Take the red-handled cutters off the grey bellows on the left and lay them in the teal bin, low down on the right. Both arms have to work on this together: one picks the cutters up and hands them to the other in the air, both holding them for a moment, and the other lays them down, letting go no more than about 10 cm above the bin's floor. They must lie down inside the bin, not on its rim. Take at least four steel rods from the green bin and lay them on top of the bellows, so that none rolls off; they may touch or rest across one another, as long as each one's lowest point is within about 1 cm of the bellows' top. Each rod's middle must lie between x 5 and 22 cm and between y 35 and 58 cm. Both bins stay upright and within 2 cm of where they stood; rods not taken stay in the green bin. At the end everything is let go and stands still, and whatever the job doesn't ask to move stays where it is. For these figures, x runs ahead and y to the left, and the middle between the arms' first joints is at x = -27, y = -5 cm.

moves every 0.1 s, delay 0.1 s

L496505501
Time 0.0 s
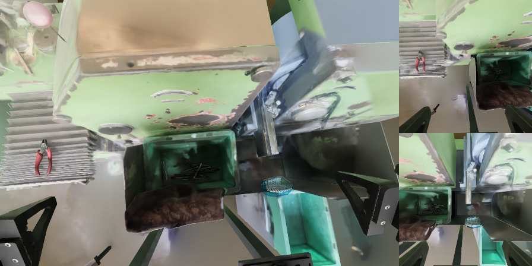C578 R572566250497588548599498511092 L447569238497588547600498509092

L491511501
L480524503499500500500
L472532505499500501500
L464540508
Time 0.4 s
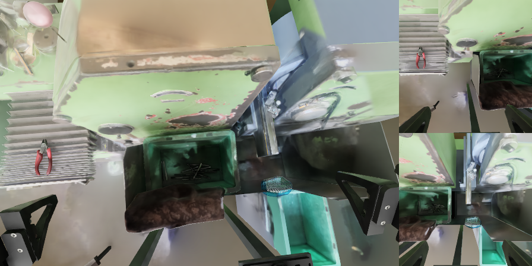C578 R572566250497588548599498511092 L444574237497590544599498511092

L460544512501503502500
L457547515502504502500
L456549518502505502500
L455550519503505502500
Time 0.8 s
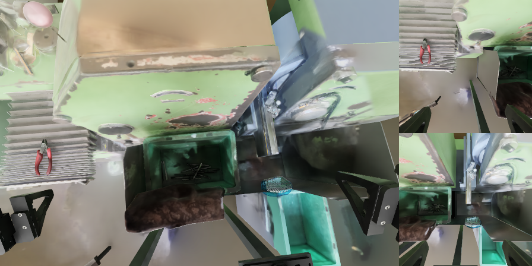C578 R572566250497588548599498511092 L431590236495592539599499515092

L454549519503505502500
L454549519503504503500
L454549519503504503500
L453550518502504503500
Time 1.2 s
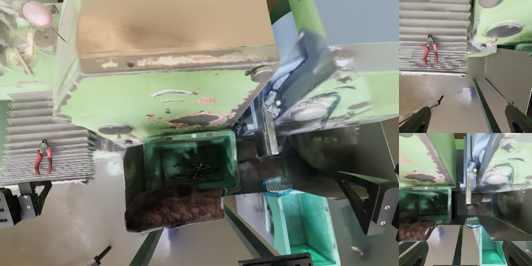C578 R572566250497588548599498511092 L415611239495594535599500515092

L452551517502504502500
L452551517502503502500
L452550518503503502500
L452546522504504502500
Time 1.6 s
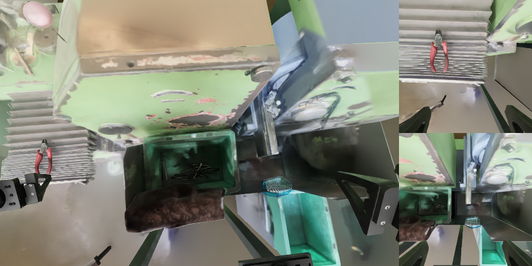C578 R572566250497588548599498511092 L400631241495595531599500516092

L449542527506504503500
L453537529507504504500
L461536527506503503500
L475532522505503502500
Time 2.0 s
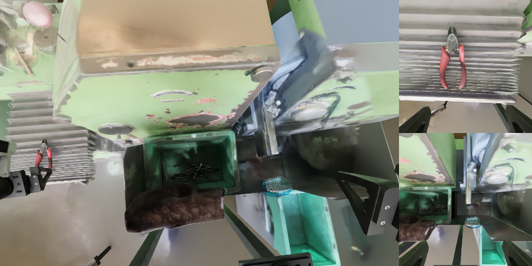C578 R572566250497588548599498511092 L387648245494595531599501515092

L483529520505503501500
L490520515505503501500
L492513514505502501500
L493504512505502501500
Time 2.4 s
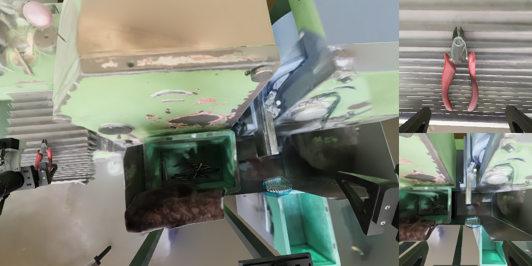C578 R572566250497588548599498511092 L383659248493595532599502514092

L495500510504502500500
L498500508503502499500
L499501507503502498500
L499501507502502498500
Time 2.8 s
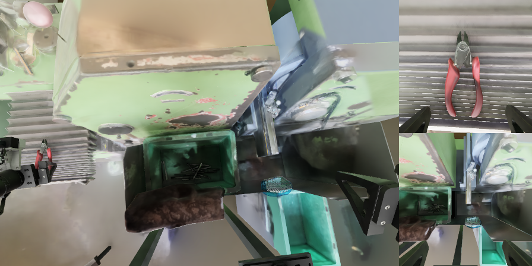C578 R572566250497588548599498511092 L382659249492594533599504514092

L499501506502502498500
L500500505
L501499502
hold
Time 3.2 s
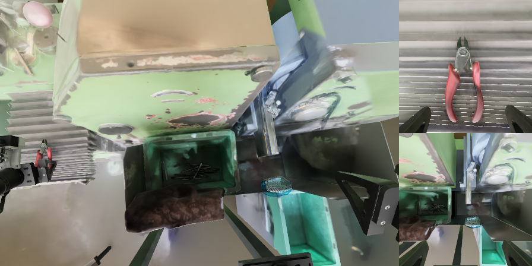C578 R572566250497588548599498511092 L381660251493593535599503513092

hold
L502502497
L502502497
L502502497
L501501498
L501501498
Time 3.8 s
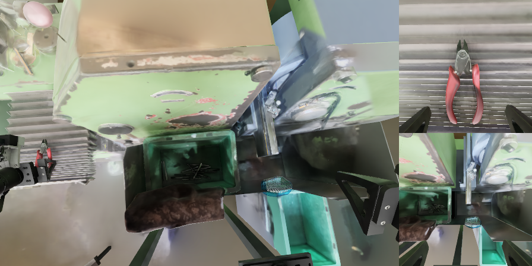C578 R572566250497588548599498511092 L381659251493593536599503512092

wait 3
L498504498
L496507497499498499500
L495512496
L494515496499498498500
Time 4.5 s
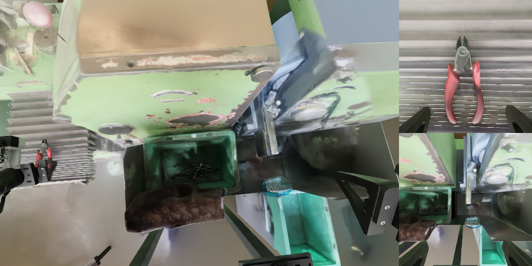C578 R572566250497588548599498511092 L381661250494594535599501513092

L495514499499499499500
L495513501499499499500
L497509503
L497506503
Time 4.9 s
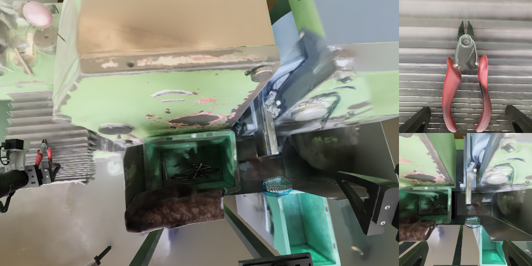C578 R572566250497588548599498511092 L380666248496594533599499514092

L499505502
L499505502
L499505502
L499505502
L499505502
L499505501
L500504501
L500504501
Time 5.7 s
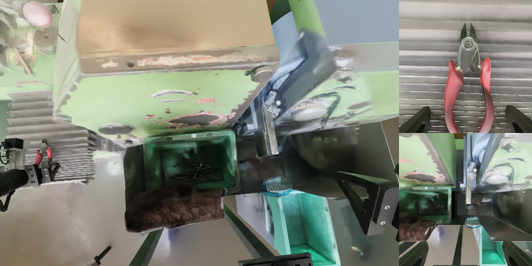C578 R572566250497588548599498511092 L380666249496594533599499514092

L500504501499500499460
L501504500499500499460
L503504499499500499460
L505503497498500498460
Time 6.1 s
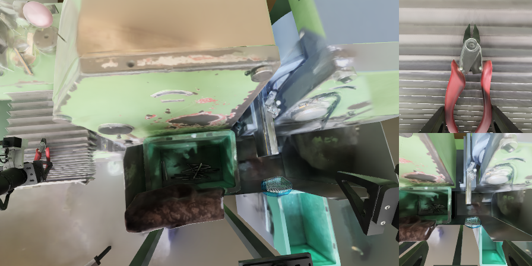C578 R572566250497588548599498511092 L378666250495594534599501514050

L505503496498500498460
L505503496498500498460
L505503496498500498460
L505503496
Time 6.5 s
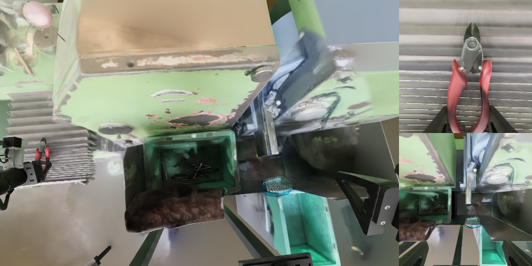C578 R572566250497588548599498511092 L378666250495594534599501514047

L504503496
L504503496
L504503496
L504503496
L504503496
L504503496
L504503496
L504499496
L504495496
L510484494499500497490
L516473493499500496490
L532460491499500493490
L542447492501500493490
L549435500505500493490
L550425511509501495490
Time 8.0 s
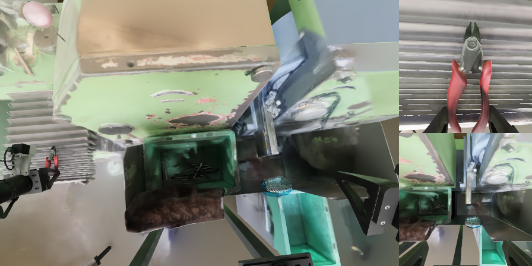C578 R572566250497588548599498511092 L390663242506596526598489516047

L551422515512500495490
L554426513512500494490
L557430509511499493490
L558433508510499492490
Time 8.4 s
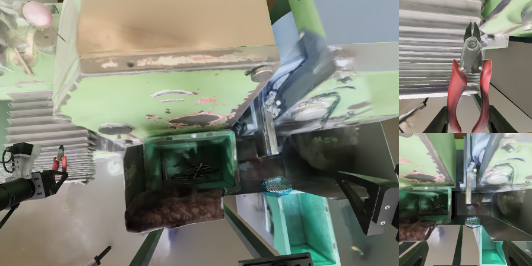C578 R572566250497588548599498511092 L408647242515595528597480514047

R495502500499500502460 L560435507510499491490
R489504499498499505460 L561436506511499490490
R475509498494498511470 L564438504511498489490
R462513498491497517491 L565439504510498488490
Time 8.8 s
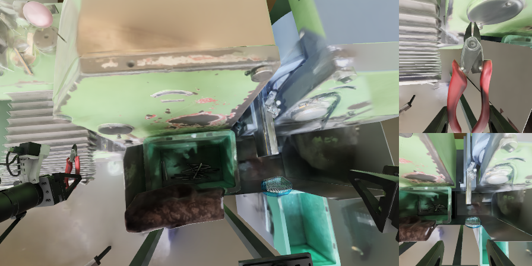C578 R571566250496588548599499511051 L427632241526592529594469514047

R447519496487496523495 L567440504510498487490
R439522493484496527500 L567441504510498486490
R435523490482497530500 L569445501510498486490
R434521490482497531500 L570448500511497485490
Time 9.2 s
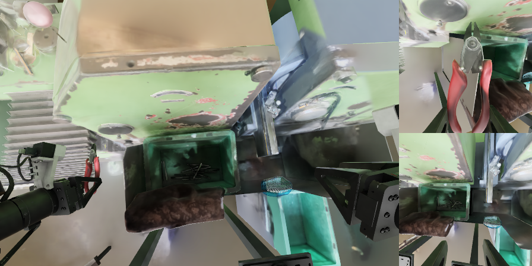C578 R558572250478590538597518515045 L448619241537588531590458514047

R433519491482498532500 L573454498511497485490
R432516495484498532500 L574458498511497484490
R433515498486498532500 L574462500511497484490
R434513500487498531500 L573464503513496484490
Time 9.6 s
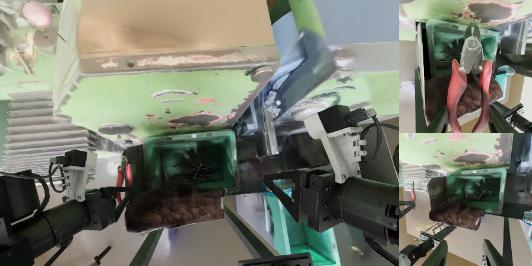C578 R540580247453586521588545512045 L471611236549582529583446514047

R440513502490498526500 L569465509515495485490
R444513504492498522500 L566464514516495485490
R454513506495499516500 L557464521517494488490
R462513507498500511500 L548465525518494491490
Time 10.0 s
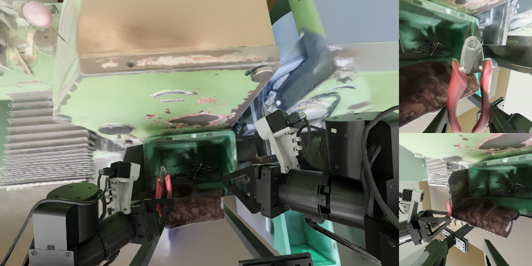C578 R525586246437577511578562508045 L492610231557578527577439516047

R472508507499501508500 L533467527518493493490
R479505506500501506500 L523467527519493494490
R486501505500500505500 L512468526518494495490
R489500502499500504500 L508470523518496495490
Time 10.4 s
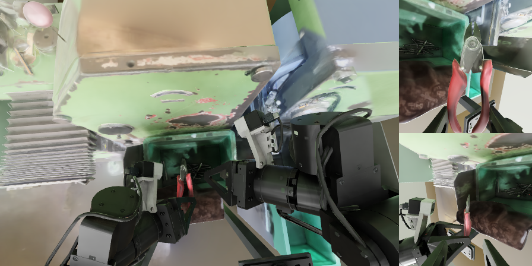C578 R517591247432573511574567506045 L504609232559576528574436518047

R491500500499499503500 L505470522518498496490
R492500498498499503500 L506470521518499496490
R493501498498498503500 L506470519518499496490
R494501497498498503500 L506470519518499496490
